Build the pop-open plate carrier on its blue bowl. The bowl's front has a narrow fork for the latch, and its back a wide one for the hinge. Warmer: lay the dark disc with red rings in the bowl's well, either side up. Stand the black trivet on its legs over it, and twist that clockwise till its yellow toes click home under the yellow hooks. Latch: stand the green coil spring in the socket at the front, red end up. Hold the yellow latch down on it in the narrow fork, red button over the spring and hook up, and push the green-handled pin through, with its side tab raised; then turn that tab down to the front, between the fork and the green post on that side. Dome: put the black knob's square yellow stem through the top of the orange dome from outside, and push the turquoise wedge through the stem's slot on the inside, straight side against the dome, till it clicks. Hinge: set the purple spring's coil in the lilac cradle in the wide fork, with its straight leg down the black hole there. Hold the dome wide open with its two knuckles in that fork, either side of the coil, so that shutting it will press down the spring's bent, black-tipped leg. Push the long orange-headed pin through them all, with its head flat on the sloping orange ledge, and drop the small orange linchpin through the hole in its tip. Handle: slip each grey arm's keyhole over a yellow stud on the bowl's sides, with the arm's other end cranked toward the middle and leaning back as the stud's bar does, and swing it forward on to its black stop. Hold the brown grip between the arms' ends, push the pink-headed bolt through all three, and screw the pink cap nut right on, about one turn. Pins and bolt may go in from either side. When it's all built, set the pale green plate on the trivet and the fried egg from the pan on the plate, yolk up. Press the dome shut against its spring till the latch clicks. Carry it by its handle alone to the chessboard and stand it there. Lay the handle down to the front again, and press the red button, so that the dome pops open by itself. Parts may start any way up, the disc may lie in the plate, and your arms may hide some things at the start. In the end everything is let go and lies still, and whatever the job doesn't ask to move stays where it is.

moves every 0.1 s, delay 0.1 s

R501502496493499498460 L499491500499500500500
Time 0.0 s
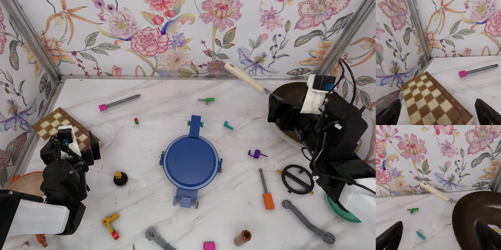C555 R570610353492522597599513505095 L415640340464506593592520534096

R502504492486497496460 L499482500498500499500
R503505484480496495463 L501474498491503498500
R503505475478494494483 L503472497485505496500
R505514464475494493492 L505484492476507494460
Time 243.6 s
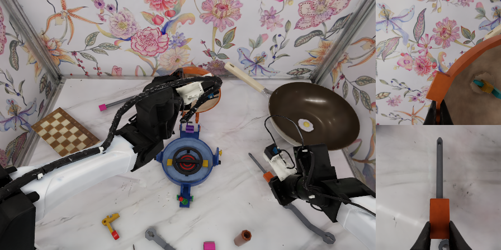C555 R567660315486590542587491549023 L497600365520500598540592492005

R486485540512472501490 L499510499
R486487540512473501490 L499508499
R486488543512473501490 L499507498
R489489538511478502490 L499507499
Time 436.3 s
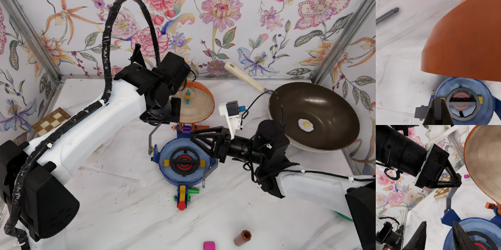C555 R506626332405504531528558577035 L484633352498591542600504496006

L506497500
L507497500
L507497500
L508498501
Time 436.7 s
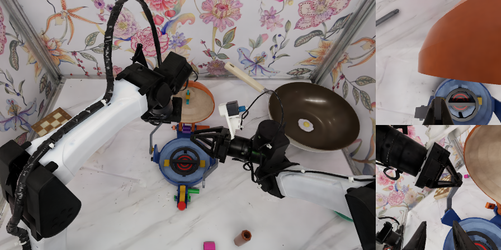C555 R506626332405504531528558577035 L485632352498591542600504496006

L507498500
L505498500
L503498500
L503498501
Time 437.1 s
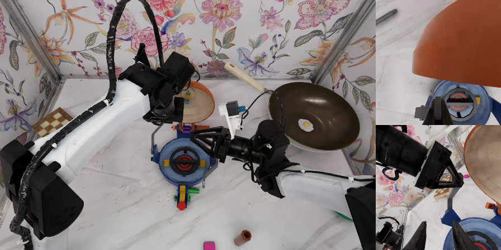C555 R506626332405504531528558577035 L486632352498591542600504496006

L503498500
L503498501
L503498500
L502498500
L502498500
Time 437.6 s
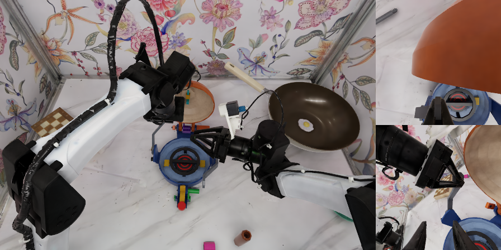C555 R506626332405504531528558577035 L486632352498591542600504497006

L502498500
L502498500
L501498500
hold
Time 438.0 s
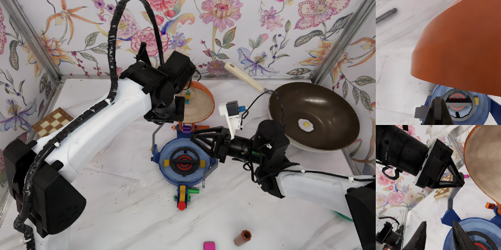C555 R506626332405504531528558577035 L486632352498591542600503498006

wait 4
R503499499499500500530 L501499499500500499509
R507498499500500500530 L502499499
R513496497491501499516 L502498500
R517496494483502498500 L502498501501500499500
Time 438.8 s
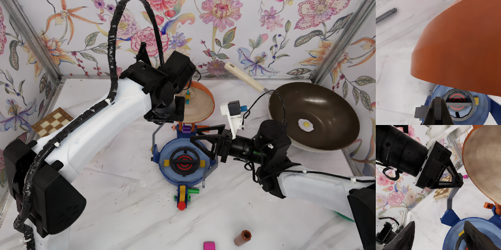C555 R508625333406505533529558576064 L486632352498591541600503497006

R521496489476503497500 L502496502503499498500
R524500486472503496500 L503495503504499498500
R526507484468504496500 L503492501506499498500
R526511483466504495500 L503490500508498497500
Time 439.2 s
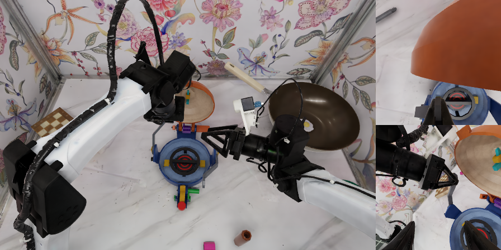C555 R515621330407511536533569564064 L486632352498591541600503497006

R525511480465503496500 L502487497510498497500
R524509479466503496500 L502484495512498496500
R523508477467503496500 L502482491512498496500
R522508474467503497500 L502481489513497496500
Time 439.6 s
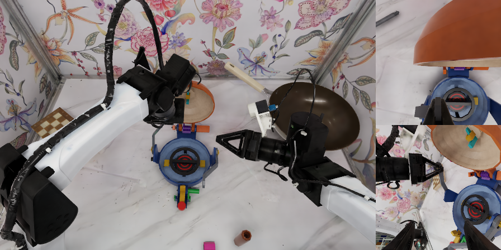C555 R526622325411528537541584535064 L486630350499588547600503498006

R522509472467502497500 L501481486513497496500
R521509470466502497500 L500481484514497496500
R520509468467502498500 L500482482513497496500
R519508466468502498500 L499484481513497496500
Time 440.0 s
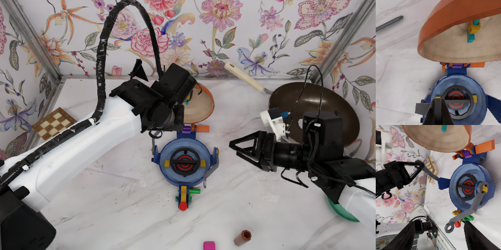C555 R533624320414540533545589510064 L486628345499584554600502499006

R519508464469502498500 L499487481513497496500
R518507464469502498500 L498489481513497496500
R516508463469502498500 L498491479512497497500
R515509462469502499500 L497494480512497497500
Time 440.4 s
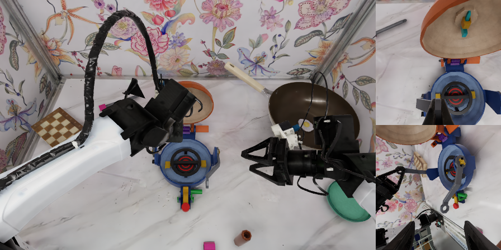C555 R541628311419553524548585477064 L486625337500578563600500500006

R514510461469502499500 L497497480511497497500
R514512462469502499500 L497499479511497497500
R512513463469502498500 L497502479511497497500
R512513463469503498500 L498505479510498497500
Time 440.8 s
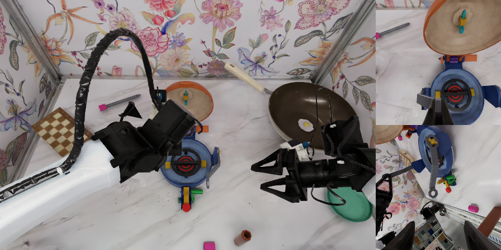C555 R547632301421559513547574452064 L486625330500571570600499501006

R510514464469503497500 L498507480510498497500
R510515464469503497500 L498510480509498497500
R507518463468503498500 L499513480509498497500
R505521462466504498500 L498515480508498497500
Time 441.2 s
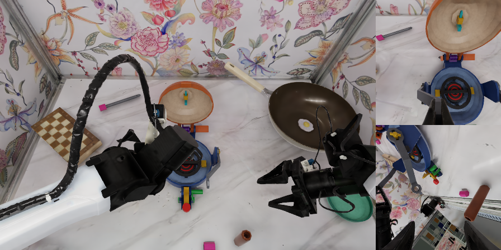C555 R550636293423564502547558433064 L486626324501563578600498501006

R500523462466504498500 L498518481507498497500
R497523464465504497500 L498521481506498498500
R494523467465505497500 L499526480505499498500
R492522471465505497500 L499530480504500498500
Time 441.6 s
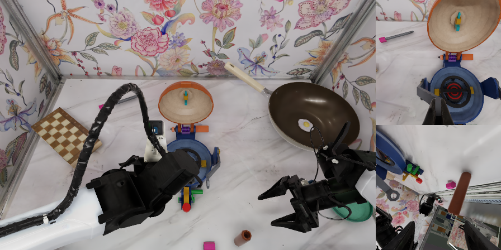C555 R551644284425565487544535418064 L486628319500554584600496502006

R491519475465506497500 L498533481503501499500
R492516482468506497500 L497535483
R494510487475505497500 L497533486498501501500
R494506490483503498500 L496534487495502502500
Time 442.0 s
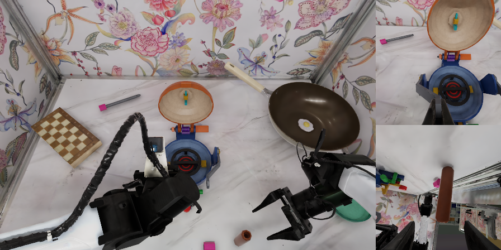C555 R549650279426562475541512410064 L486630316501548588600495501006

R495503491489502499500 L495536488494502503500
R495503491491501500500 L495537487493503504500
R496502491492501501500 L495537488492503504500
R496500492493500501500 L494538488491503505500
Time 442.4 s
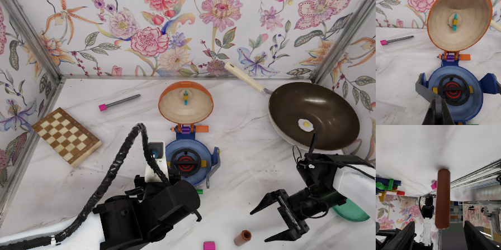C555 R548652278427562473539506408064 L486631314501544590600495501006

R496498492493500501500 L493540487490504506500
R497497493493500501500 L492542486489504507500
R497497492493500502500 L491543486488504507500
R497496492493500502500 L491542487488504507509
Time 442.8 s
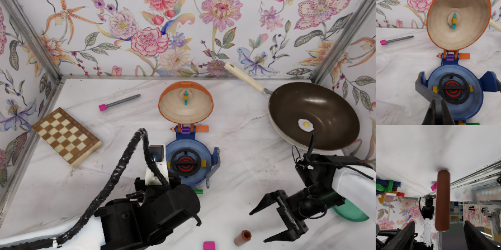C555 R548652278427562473539505408064 L487632313502544590600495500007

R497496492493500502500 L492540488488504507500
R497496493494500501500 L491539489489503507500
R498497495496500501500 L490536491490503507500
R499498497 L490536491490502507500
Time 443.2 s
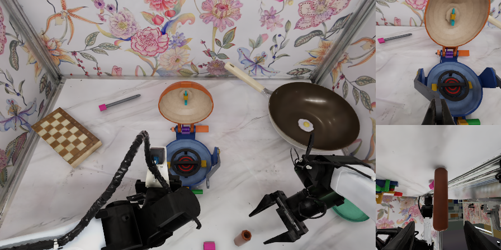C555 R547652277426560470539502408064 L487634312503545589600495499007

L490535491490502507500
L490535491490502507500
L490535491490502507500
L490535492490503507500
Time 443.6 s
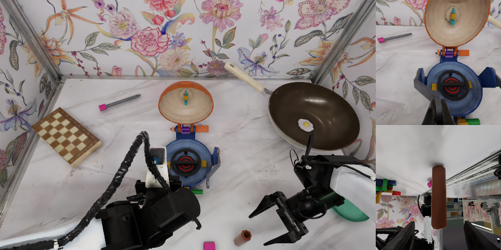C555 R547651276426560469539501408064 L487634312503545589600495499007

L490535491490503507500
L490535491490503507500
L490535491490503507500
L490535492490503507500
L490535492490502507500
L490535492490502507500
L500500500500500500500
R500500500
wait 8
L494503499499497504500
L488505498498494508500
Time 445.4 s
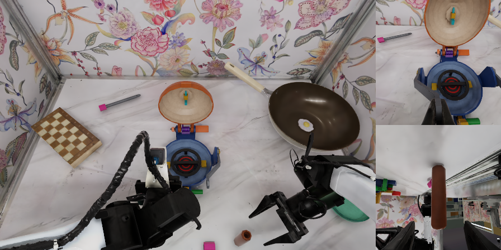C555 R547651276426560469539501408065 L487634312503546589600495499007

L492501501498494506500
L496498505500495505500
L496498505501496503500
L496498503502496502500
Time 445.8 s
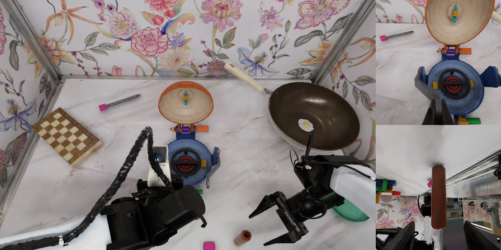C555 R547651276426560469539501408065 L487634312500548588600498502007

L496499501502497501500
L497500499503497501500
L497503497503497501500
L496505497503496501500
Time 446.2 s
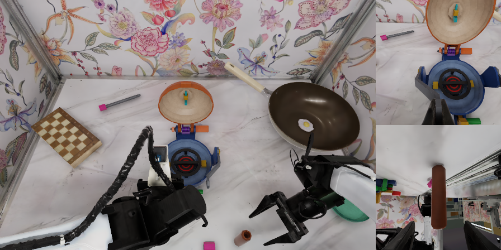C555 R547651276426560469539501408065 L487634312499548588600497502007

L496505497503497501500
L496507495502498501500
L497509494
L497509494
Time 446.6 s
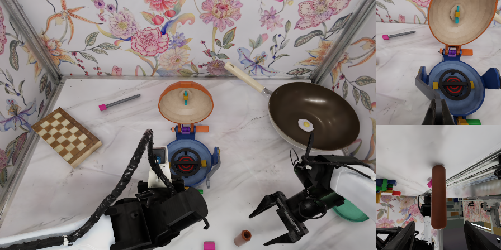C555 R547651276426560469539501408065 L487634312498547588600496504007

L497510494501500503500
L497512494500501504500
L497511494500501504500
L497509495500501504500
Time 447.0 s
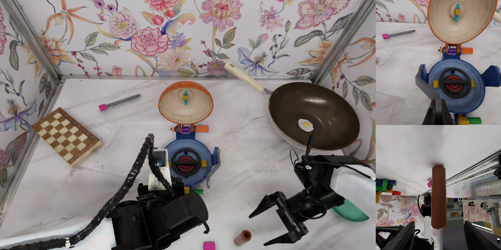C555 R547651276426560469539501408065 L487636311498547588600496504007

L497508497500500504500
L497507497500500504500
L497507497501500503500
L497507497501500503500
L496506498500500503500
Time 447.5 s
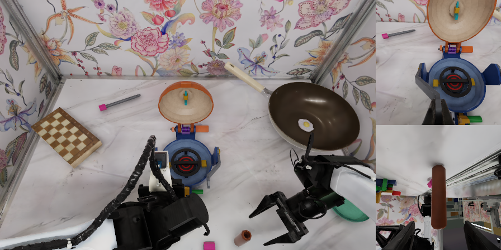C555 R547651276426560469539501408065 L487637310498547588600498503006

L497504499
L497501501
L497501501
L496501501
L497501501
L497501500
L498500500
L498500500
L498500500
L498500500
L498500500
L498500500
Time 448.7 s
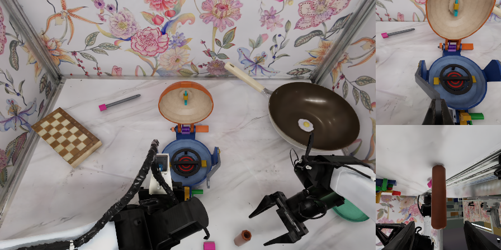C555 R547651276426560469539501408065 L487638309498547588600499503006

hold
L499498501
L500497501
L500497501
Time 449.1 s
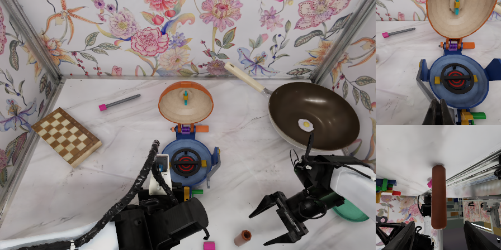C555 R547651276426560469539501408065 L487638309498548588600500503006

L500497501
L500494497501500500514
L500492494501500500514
L500486487501500499508
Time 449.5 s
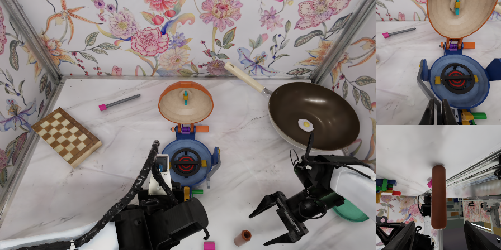C555 R547651276426560469539501408065 L487639309497548588600501503015

L502479482
L493472483499503501524
L481469488497507504524
L467473497495509508513
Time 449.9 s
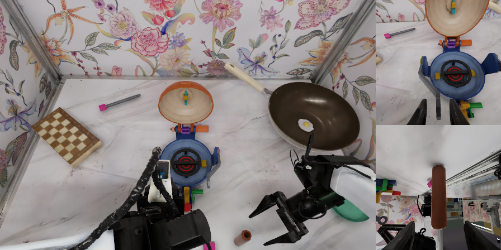C555 R547651276426560469539501408065 L486635304498548588600503500036

L460479504493511510500
L463492505492512513500
L467500509492514514500
L472502513492516513500
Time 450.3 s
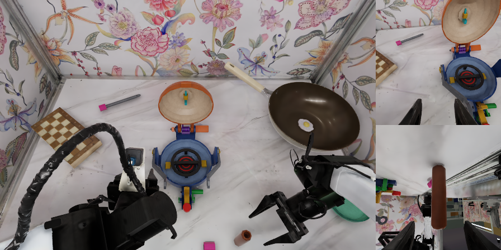C555 R547651276426560469539501408065 L473626306500550586600508496042

L471501517492517512500
L486498512494516507500
L492498514495518506500
L492500518495519506500
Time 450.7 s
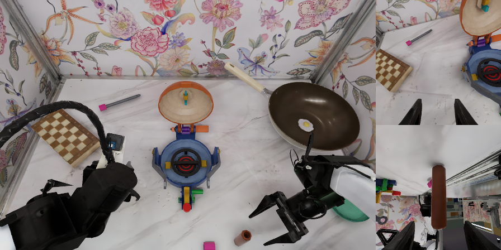C555 R547651276426560469539501408065 L460627312498557582598519489042

L483500525495518506500
L493497519498517503500
L498496520499519503500
L498495524499520503500
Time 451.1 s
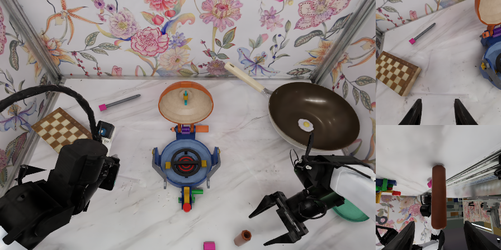C555 R547651276426560469539501408065 L451629318500564577594526479042

L488496532499519504500
L496492526501517502500
R499502502500502500500 L501486529503519501500
R497503505500503500500 L500482534504520501500
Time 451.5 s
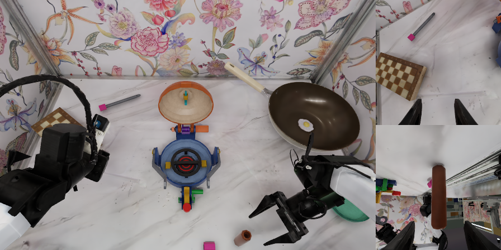C555 R547651276426560469539501408065 L442634324500571571591529471042

R496504507501505500500 L491484542504519503500
R496503507501504500500 L496484533505516502500
R494503506501503501500 L499486533505517502500
R492503505501502502500 L497486536505518503500
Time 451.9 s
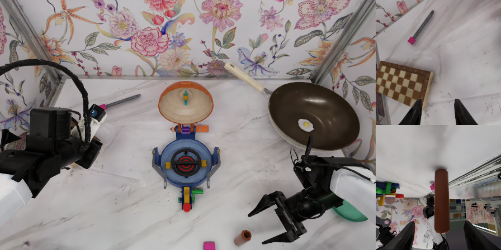C555 R547653277426561472536501407065 L436636333503575567586532460042

R490504504501502502500 L489488544504517504500
R492503503501502502500 L493487536505514503500
R492502503501502502500 L496489535505515503500
R491502502501502502500 L495490537505516503500
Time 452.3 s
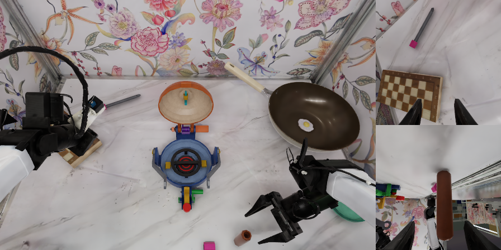C555 R545655277426561472535501406065 L430638341505578563580534451042

R489503501 L489494545503516504500
R491502501 L493494535504513503500
R492502502 L496496534503514503500
R492502502 L496498534502515504500
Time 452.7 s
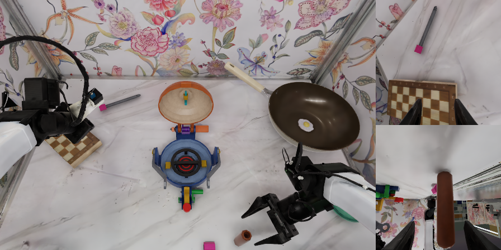C555 R543656277426561473535501406065 L425641351506580560574537443042

R491503500 L491500544501515504500
R492501500 L494500533502512503500
R493501501 L496504530501513503500
R492501501 L498506531500514503500
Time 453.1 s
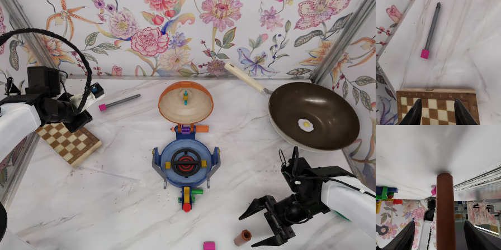C555 R541657276426561473535501406065 L420644361506582557566540436042

R492502499500500503500 L495508541500514504500
R493501500 L497506532500512502500
R493501500501500503493 L500510528499512503500
R493501499501499502493 L502511529499513504500
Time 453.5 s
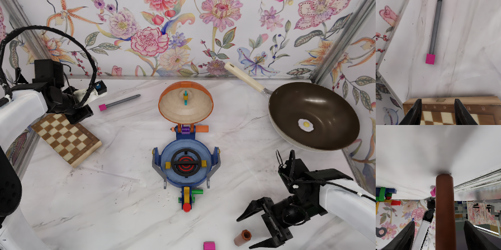C555 R540658275426561473535501406063 L417649371506584553557541429042

R493501497 L502513534499514504500
R495499499 L503511525499511503500
R496499499500500502491 L505511518500508501500
R496499499500499502491 L506508516501506499500
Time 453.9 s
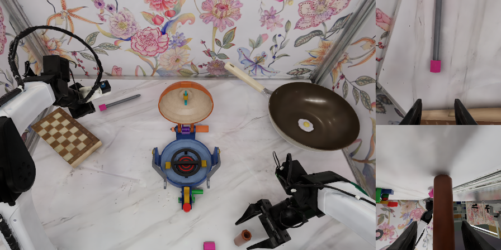C555 R539659274426561472536501407054 L416656379506587549548541422042

R496499498500499502495 L506507519502505498500
R496499498 L506507519503504498500
R496499499 L507505516503504498500
R497499499500499502494 L507503515503503498500
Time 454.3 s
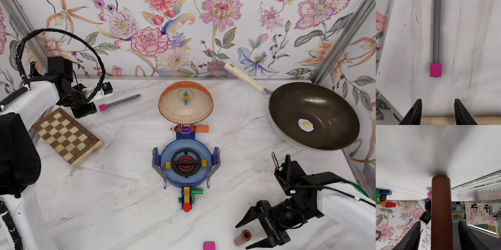C555 R539659273426561471537500407050 L415659382506588548547540421042

R497499499500499502494 L507500517504503498500
R497498499 L507500517505503497500
R497499498 L507501516505503497500
R497499498 L508501516505503497500
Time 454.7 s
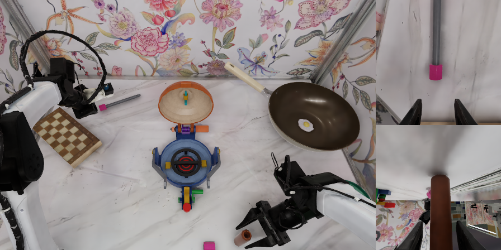C555 R538659273427561471537500407044 L415662383505588547547540421042

R497498498 L508498515505503497500
R497498500 L508495514505503497500
R497498501 L508493513505503497500
R498498501 L508493513505503497500
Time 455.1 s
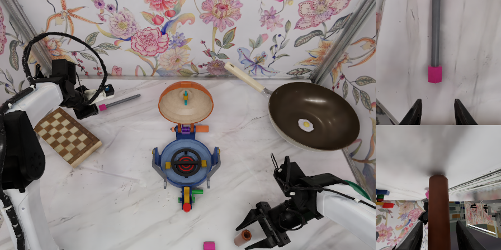C555 R538659272427561470538500407044 L415663384505588547547540421042

R498498500 L508494512505503497500
R498498500 L508494511504503497500
R498499500 L508495510504503497500
L507496507503503497500
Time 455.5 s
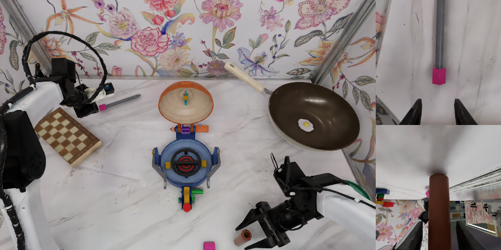C555 R538659272426560470537500407044 L415662386506587549546541422042

L505498503502502498500
L503500501
hold
hold
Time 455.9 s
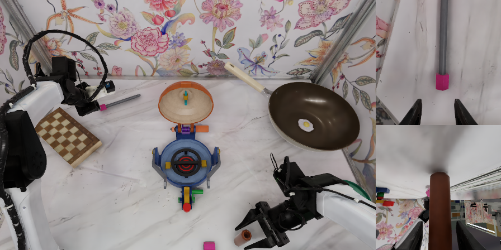C555 R538659272426560470538501407044 L417661387509585551546542422042

L500502499
L499502498
L499502498
L499502498
L499502498
L499502498
L499502498
R500500500500499500493 L499505498498501501500
R500500500500499500493 L499508497496502502500
R500500501500499500491 L499510501498502501500
